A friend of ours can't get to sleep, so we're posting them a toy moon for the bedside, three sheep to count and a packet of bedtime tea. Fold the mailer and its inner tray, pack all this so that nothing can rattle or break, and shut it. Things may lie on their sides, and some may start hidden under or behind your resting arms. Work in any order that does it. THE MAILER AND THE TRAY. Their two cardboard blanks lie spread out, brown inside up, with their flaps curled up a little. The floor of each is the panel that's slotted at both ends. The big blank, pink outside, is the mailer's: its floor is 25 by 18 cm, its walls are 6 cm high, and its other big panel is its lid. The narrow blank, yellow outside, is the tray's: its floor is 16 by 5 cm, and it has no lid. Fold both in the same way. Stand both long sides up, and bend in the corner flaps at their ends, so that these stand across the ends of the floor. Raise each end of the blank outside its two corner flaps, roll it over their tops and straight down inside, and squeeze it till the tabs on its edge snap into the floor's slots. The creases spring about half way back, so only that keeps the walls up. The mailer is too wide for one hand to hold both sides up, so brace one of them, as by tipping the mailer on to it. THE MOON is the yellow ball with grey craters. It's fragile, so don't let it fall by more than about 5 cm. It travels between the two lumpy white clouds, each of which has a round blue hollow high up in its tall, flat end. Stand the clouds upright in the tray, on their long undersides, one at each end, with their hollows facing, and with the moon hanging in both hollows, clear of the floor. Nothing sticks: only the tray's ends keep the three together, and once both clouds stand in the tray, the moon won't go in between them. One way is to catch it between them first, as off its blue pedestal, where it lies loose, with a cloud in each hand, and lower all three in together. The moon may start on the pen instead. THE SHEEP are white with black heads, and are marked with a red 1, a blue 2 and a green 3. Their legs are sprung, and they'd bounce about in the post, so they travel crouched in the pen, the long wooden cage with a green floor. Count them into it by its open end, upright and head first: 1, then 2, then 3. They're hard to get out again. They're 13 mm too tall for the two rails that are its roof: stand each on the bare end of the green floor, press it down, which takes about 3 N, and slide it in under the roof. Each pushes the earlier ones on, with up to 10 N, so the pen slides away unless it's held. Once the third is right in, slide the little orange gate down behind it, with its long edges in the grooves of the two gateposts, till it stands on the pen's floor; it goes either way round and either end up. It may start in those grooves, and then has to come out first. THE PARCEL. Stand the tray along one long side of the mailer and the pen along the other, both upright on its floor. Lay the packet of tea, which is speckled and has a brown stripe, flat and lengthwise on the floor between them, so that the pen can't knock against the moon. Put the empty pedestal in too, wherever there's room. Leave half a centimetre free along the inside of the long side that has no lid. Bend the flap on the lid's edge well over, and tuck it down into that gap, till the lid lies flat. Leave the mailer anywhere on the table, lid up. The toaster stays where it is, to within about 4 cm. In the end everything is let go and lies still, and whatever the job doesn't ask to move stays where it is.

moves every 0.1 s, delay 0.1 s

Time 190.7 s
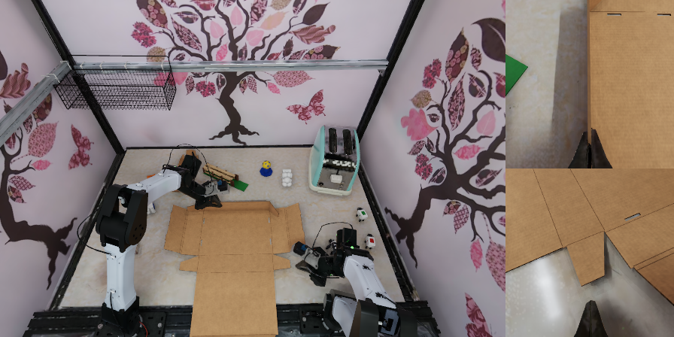C549 R538715327435572523537503593000 L469709384565576501503499400003

R490505511507500501500
R486498508505500501500
R485492508505501501500
R486485508504502501500
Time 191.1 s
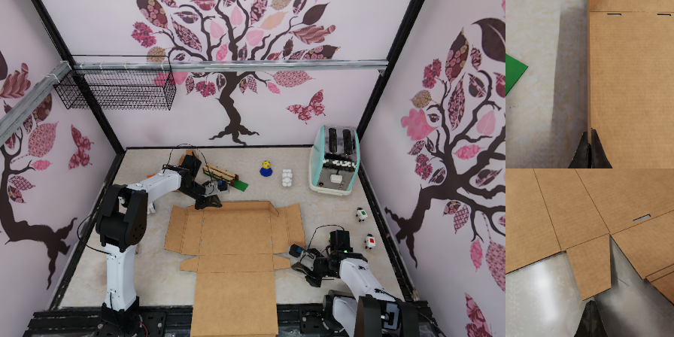C549 R534717327434571523534501594000 L469709384565576501503499400003

R489482507502503501500
R487480505501502502500
R485478504
R483478504
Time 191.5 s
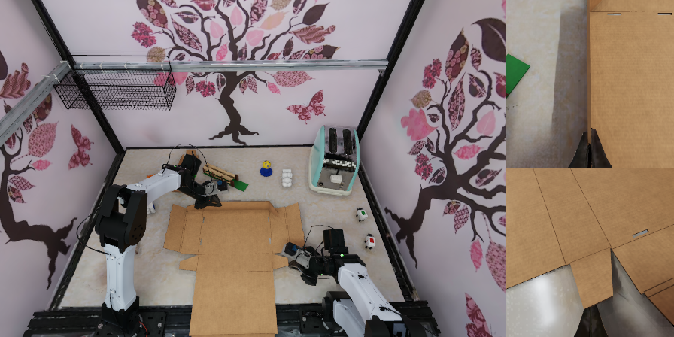C549 R529712327434571524534500594000 L469708385564577502503501400003

R482480504
R481484505500503501500
R481486506501504501500
R495477509502505501500
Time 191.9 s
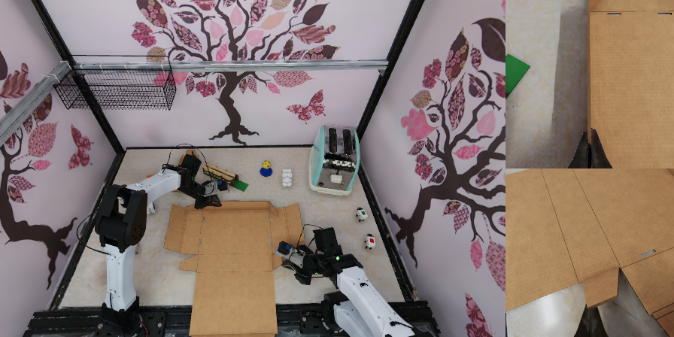C549 R523709326433570522532501595000 L469708385564577502503500400003

R510470510503505500500
R530456511504504500500
R541448506505500500500
R528462496503496500500
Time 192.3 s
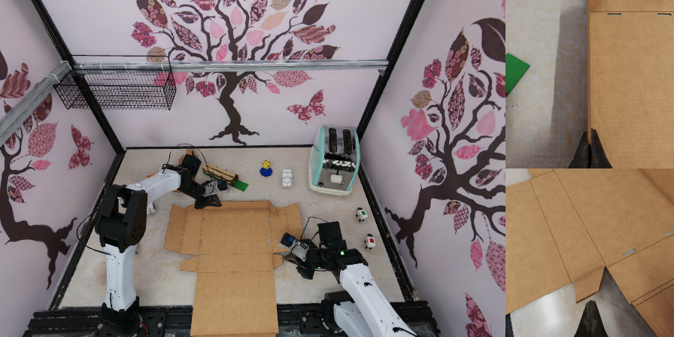C549 R533698332437571532544498590000 L469708385564577502504500400003

R507481485500491501500
R491495480499488502500
R493495488500492502500
R494493495502495502500
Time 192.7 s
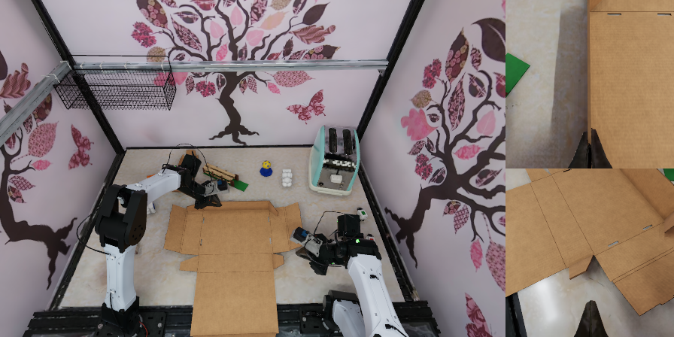C549 R536695329436572527539500592000 L469708385564577502504500400003

R495493498503496502500
R496492500503497502500
R496492500503497501500
R496493500503498501500
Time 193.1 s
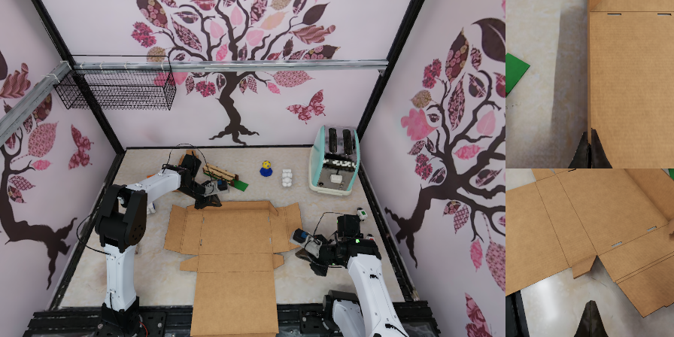C549 R535695329435572526538500593000 L469708385564577502504500400003

R496492501503498501500
R497492501503498501500
R497492501503498501500
R497492501503498501500
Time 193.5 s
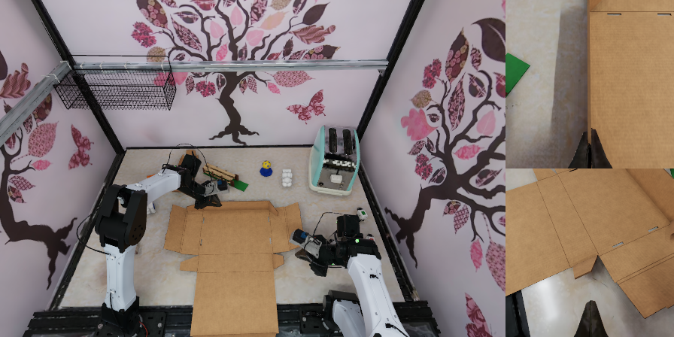C549 R535695329435572526538500593005 L469708385564577502503500400003

R497492501503499501500
R497492501503499501500
R497492501503499501500
R497493501503498501500
R497493501503498501500
R497492501503498501500
R497492501503499501500
R497492501503499501500
R497492501503499501500
R497493501503498501500
R497493501503498501500
R497492501503498501500
R508486510505505503540 L501489505507501500499
R519479520506512505540 L501479510514501500499
R518479520507512505533 L500477511515500500499
R519475522508511506513 L499467516521500500499
R520474523508512506500 L499460521525499501499
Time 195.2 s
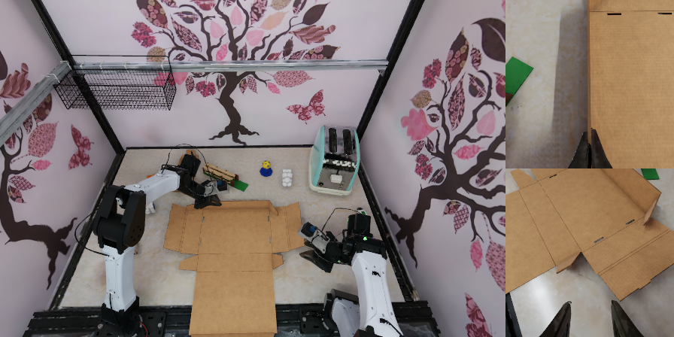C549 R541693333437569536550500587041 L469706385564576506502506400003

R517475521508511505500 L500463520523499501499
R518475523508512505500 L500458521525498501499
R521474525509514506500 L500454521527498500499
R518476522508512505500 L499461517522498500499
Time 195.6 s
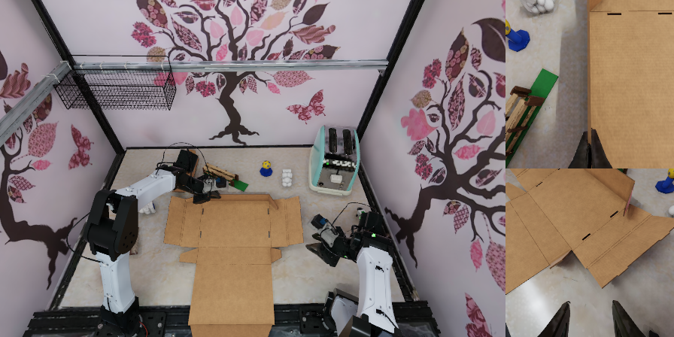C549 R549688339441565548563500578041 L469698388564574519501524403003

R517477526509514506500 L499454519525497500499
R516480528510516507500 L499450521527497500499
R518483534512519508500 L499444514530497499499
R518489537514520509500 L500438509533497499499
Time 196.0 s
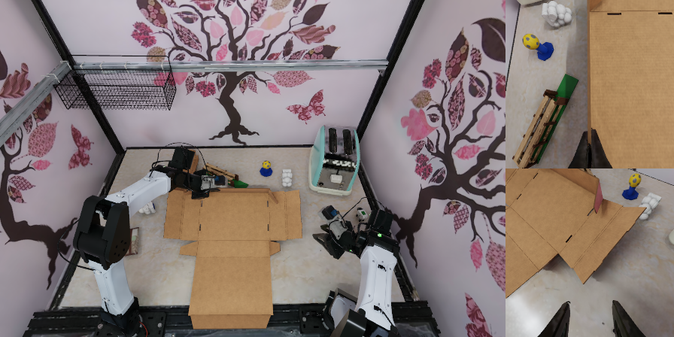C549 R555686348447558562577501564041 L468687391563569535500545411003

R515493539517520509500 L500436503534497499499
R514493542519521508500 L501435502535497498499
R513491543520521507500 L500437499535497498499
R516487546521523506500 L499440497535497498499
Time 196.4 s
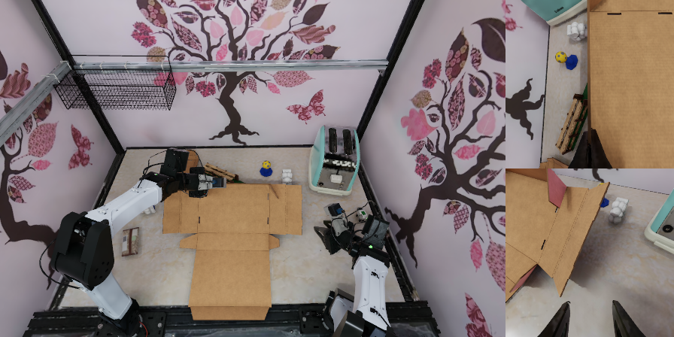C549 R557692356455548576587505548041 L468675387563559551498566425003

R516481537519518503500 L499442492536496498499
R515475528516513500500 L499443489536496497499
R512473519514508498500 L499442487537496496499
R507476512511505497500 L498440487537496496499
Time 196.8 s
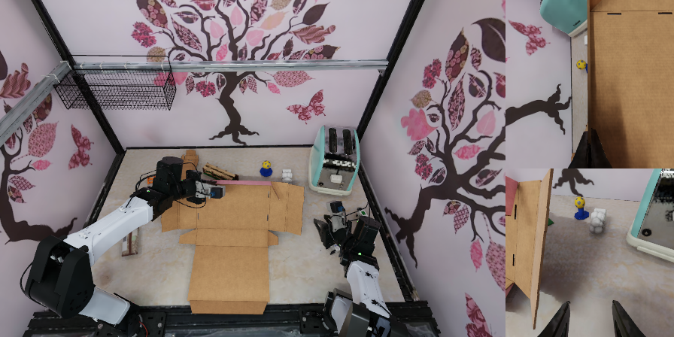C549 R560691362463540584592505538041 L469667379563545563496583444003

R504481508509503497500 L498446486537496495499
R503485506507502497500 L497451484537495495499
R503486506507501497500 L497457482537495494499
R502487505507501497500 L496458481538495494499
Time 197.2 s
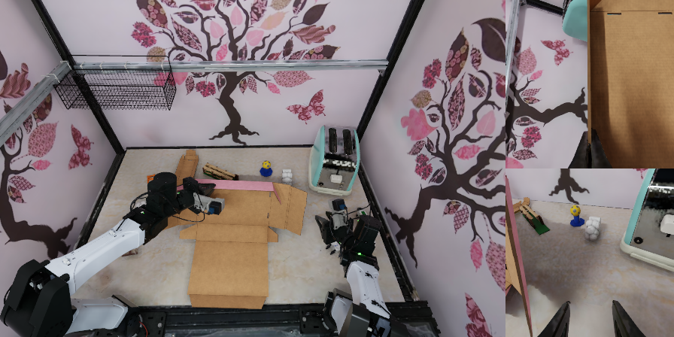C549 R560690363464539585593504537041 L470663371565528571494595468003

R502487505506501497500 L495457481538495493499
R502488505506501497500 L495457480537495492499
R502488504506501498500 L494471489529495492499
R502488504506501498500 L493484497522495492499
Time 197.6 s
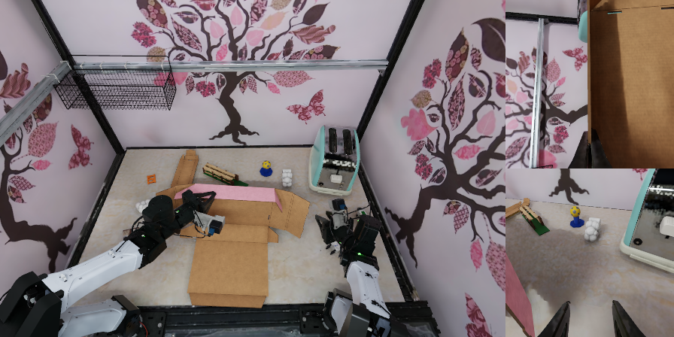C549 R560690363464538585593504537041 L471663364566512574493599489003

R502488504506501497500 L492496502516494492499
R502488504506501497500 L494506503512495492499
R502488504506501497500 L495511500509496493499
R502489504506501497500 L496512497507497494499
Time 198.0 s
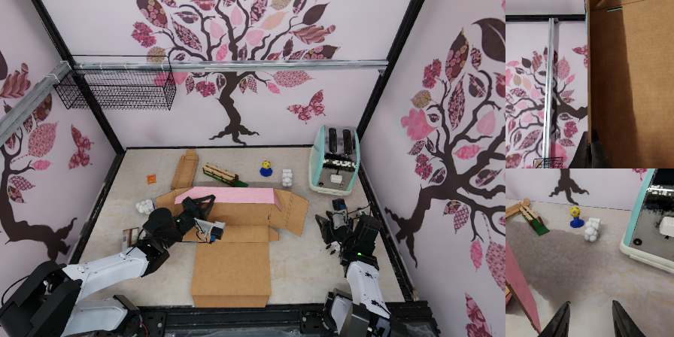C549 R560690363464538585593504537041 L469670365563503578496600499003

R502489504506501497500 L497504495506498495499
R502488504506501497500 L498498489504499495499
R502488504506501497500 L499495484502499496499
R502488504506501497500 L498496482501499496499
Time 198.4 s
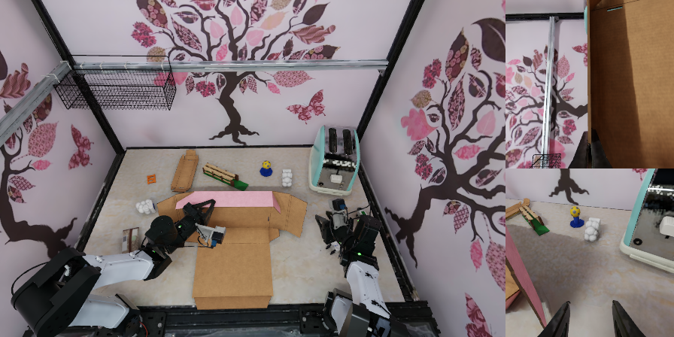C549 R560690363464538585593504537041 L470672363563501578498600501003

R502488504506501497500 L498496486501499497499
R502488504506501497500 L496498489500498497499
R502488504506501497500 L497499490499498497499
R502490504505501498500 L497499488499498497499
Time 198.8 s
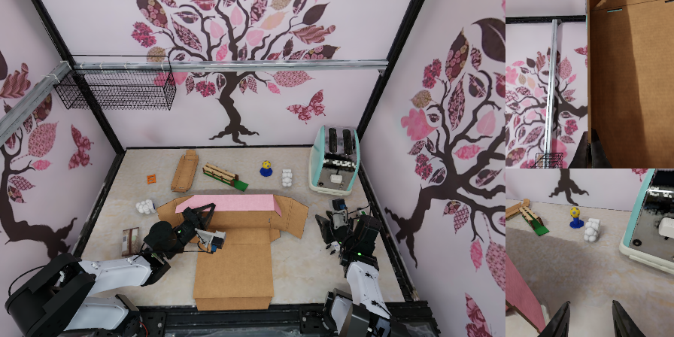C549 R560689363465537586593503537041 L470672360563500578498600502003

R501493503503501499500 L497500488499499497499
R500496502 L496501489498499497499
R500498501 L496501490498498497499
R500498501 L496501492498498498499
